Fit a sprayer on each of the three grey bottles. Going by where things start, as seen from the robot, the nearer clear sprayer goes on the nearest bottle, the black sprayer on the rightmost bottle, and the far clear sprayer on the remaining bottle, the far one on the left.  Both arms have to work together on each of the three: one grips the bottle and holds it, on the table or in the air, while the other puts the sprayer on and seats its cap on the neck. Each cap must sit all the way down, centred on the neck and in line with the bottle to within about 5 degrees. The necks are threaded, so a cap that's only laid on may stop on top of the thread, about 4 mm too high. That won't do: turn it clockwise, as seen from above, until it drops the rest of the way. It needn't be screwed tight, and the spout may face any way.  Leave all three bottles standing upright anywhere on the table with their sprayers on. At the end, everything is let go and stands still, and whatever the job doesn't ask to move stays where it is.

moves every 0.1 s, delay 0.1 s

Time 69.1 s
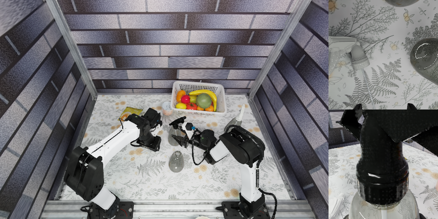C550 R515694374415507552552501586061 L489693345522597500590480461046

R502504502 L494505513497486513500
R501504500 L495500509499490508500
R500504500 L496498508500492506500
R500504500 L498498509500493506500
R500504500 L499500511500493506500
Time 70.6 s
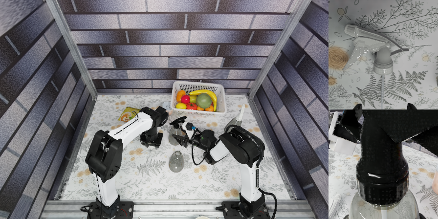C550 R515694374415507553553500585061 L486698350501600492598497481046

R500503500 L501498501
R500503500 L501499501
R500503500
R500503500
R500503500
R500503500
R500503500499500499525
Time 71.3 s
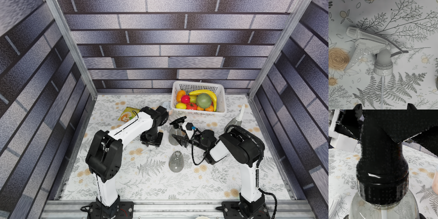C550 R515694374415507553553500585061 L486698350501600493598498481046

R500503500499500499525
R500502500499500500521
R499488499503498504500
R498478499506498506500
R497478499506498506500
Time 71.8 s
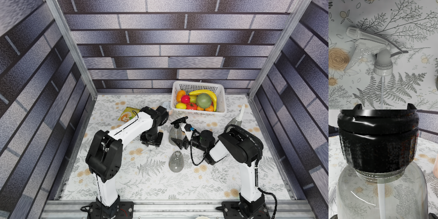C550 R516701374417516553554502584083 L486698350501600493598498481046

R510477491505498504500
R523479483503497502500
R529480480502497501500
R528477476504494502500
R524481469504490501500
